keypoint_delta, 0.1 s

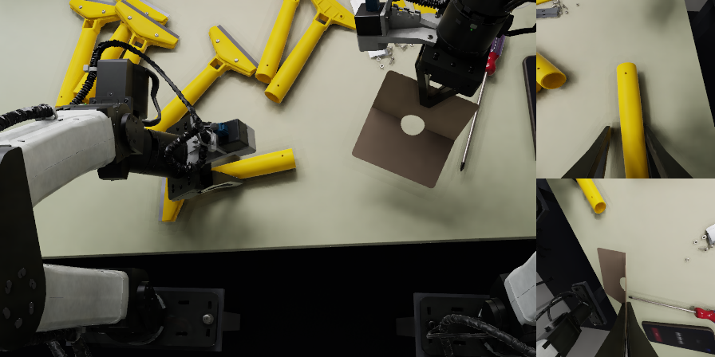R 140 577 264, -21 93 -29, 36 35 87, 1. L -115 683 218, 68 73 7, 10 0 -99, 42. Camera 697, -9 96 28, 100 9 0

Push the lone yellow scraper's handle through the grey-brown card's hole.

R500500500502502504498498496 L499504491505494493506495502
